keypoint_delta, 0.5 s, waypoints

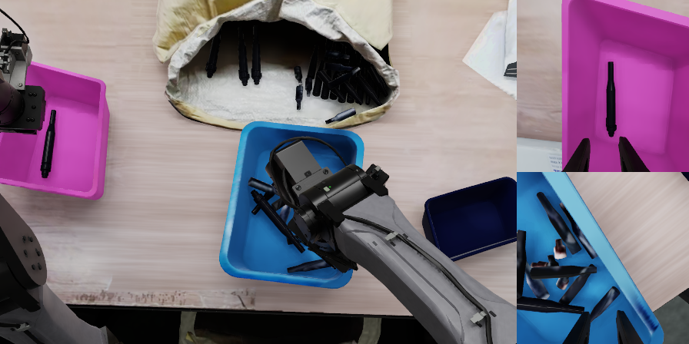R 112 729 180, 17 98 12, 75 -5 -66, 26. L -379 697 369, -14 96 23, 99 14 2, 29. Camera 812, 0 93 37, 100 0 0

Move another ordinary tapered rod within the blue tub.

R511474525445502455477505527 L500501500505500499496499499
